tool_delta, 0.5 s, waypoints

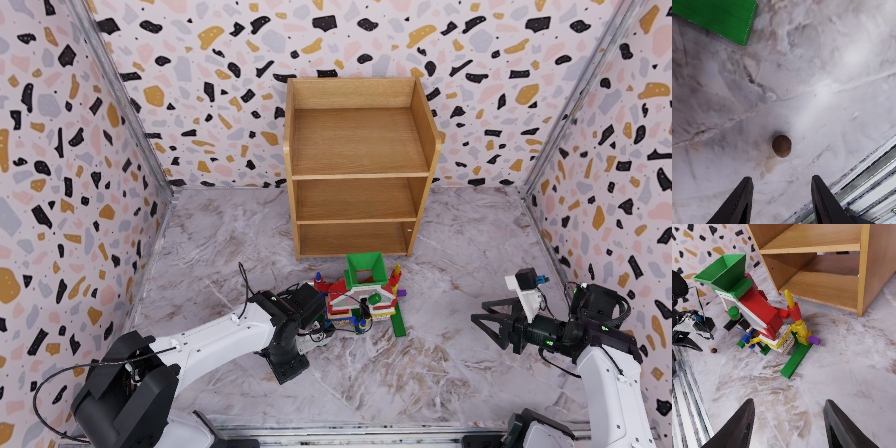R 307 694 353, -74 41 54, 67 34 66, 49. L -90 826 289, 1 100 1, 55 0 -83, 40. Camera 883, 1 77 64, 100 -2 0

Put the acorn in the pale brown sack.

R500500500500500500501 L506497536501504490501
